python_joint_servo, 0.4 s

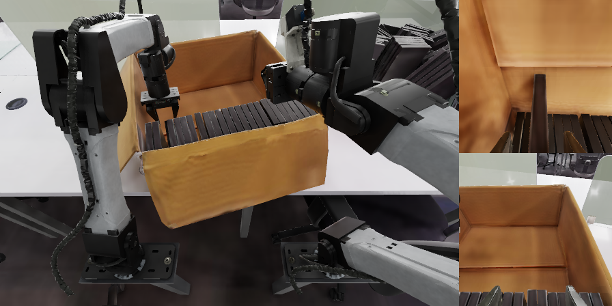R joints 27 53 50 -17 9 3, 311 -103 292, 90 27 -34, 29 -96 1, 54. L joints -5 123 109 -88 2 -22, 362 186 102, -21 -2 -98, 28 -96 -4, 44. Camera -95 -5 546, 60 1 -80, 0 -100 -1
right.servo_j([0.467, 0.925, 0.866, -0.292, 0.162, 0.052])
right.gripper.move(0.054)
left.servo_j([-0.095, 2.146, 1.901, -1.538, 0.041, -0.383])
left.gripper.move(0.044)

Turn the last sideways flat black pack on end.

right.gripper.move(0.055)
left.servo_j([-0.083, 2.181, 1.927, -1.578, 0.098, -0.364])
left.gripper.move(0.045)
